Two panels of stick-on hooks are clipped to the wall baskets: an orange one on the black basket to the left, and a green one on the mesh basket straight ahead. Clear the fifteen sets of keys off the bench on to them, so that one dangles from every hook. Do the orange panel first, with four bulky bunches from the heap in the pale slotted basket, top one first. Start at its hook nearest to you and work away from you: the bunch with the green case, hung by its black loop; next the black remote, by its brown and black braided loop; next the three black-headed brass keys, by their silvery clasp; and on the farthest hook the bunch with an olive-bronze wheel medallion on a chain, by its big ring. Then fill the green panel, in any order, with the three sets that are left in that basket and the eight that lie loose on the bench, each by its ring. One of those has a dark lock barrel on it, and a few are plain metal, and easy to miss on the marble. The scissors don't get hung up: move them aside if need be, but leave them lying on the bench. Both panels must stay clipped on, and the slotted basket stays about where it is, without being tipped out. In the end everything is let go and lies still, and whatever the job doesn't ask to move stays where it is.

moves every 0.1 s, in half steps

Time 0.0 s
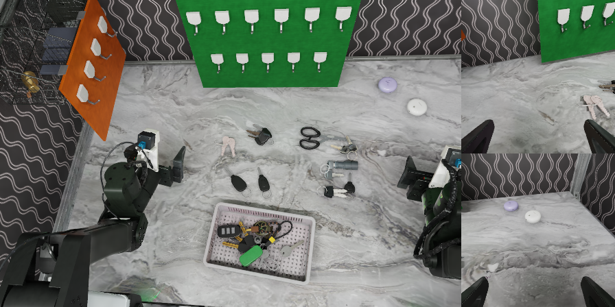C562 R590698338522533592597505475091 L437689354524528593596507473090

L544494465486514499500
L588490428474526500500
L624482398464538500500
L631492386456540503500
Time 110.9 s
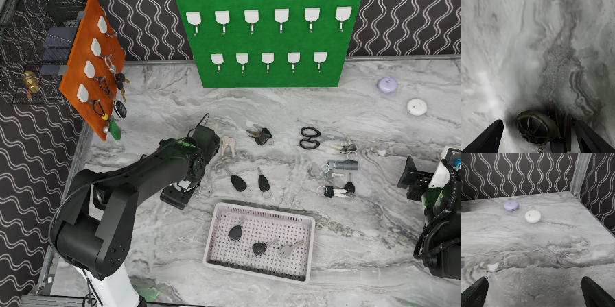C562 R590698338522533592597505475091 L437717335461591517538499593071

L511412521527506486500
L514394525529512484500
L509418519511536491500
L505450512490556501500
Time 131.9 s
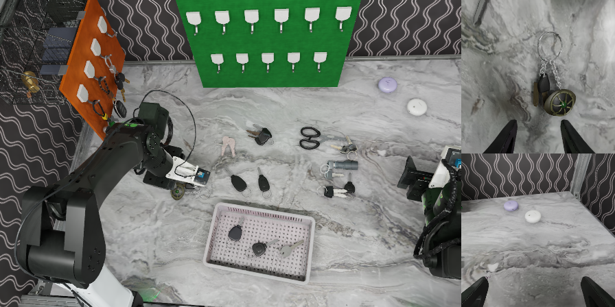C562 R590698338522533592597505475091 L441709338511599508469511405044

L503518490492506497523
L503516490492506497522
L503520488490508495512
L503522488490508495500
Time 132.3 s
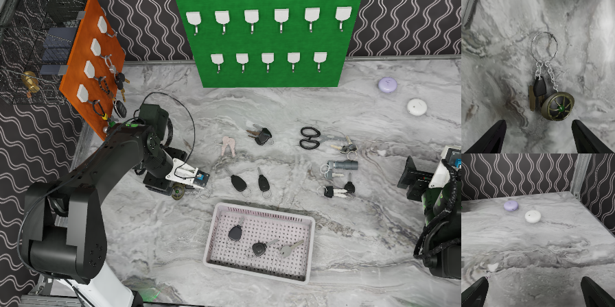C562 R590698338522533592597505475091 L441711337512599505467509406066

L503518488492506497500
L503512490494504496500
L505506492496504496500
L506506494
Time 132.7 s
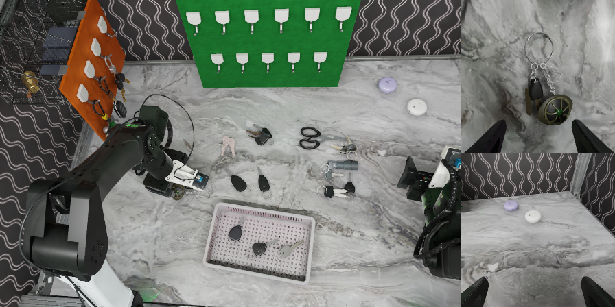C562 R590698338522533592597505475091 L441712336513599503465508407066

L504506494
L504506496
L504504496
L504504496
L504504496
L504504496
L504504496
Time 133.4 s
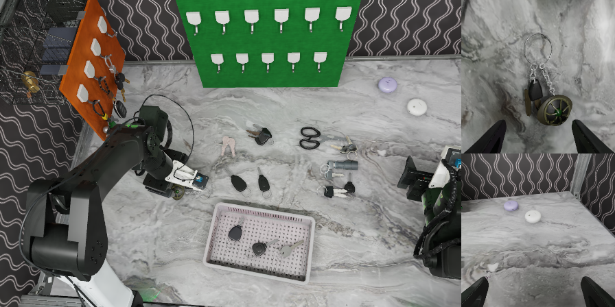C562 R590698338522533592597505475091 L441712336513599503465508407066

L504504496
L502504496
hold
hold
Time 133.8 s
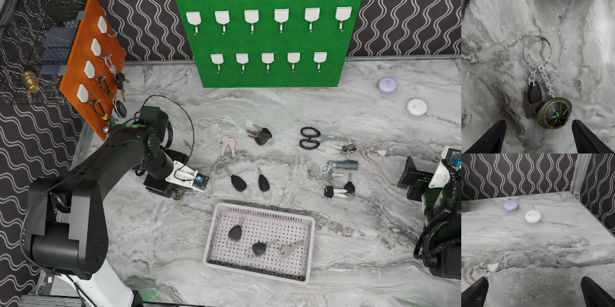C562 R590698338522533592597505475091 L441713336514599502465507407066

hold
L500506496496500502500
L500512494494500502500
L500516494494500502500
L500516494494498502500
L500514494494500502500
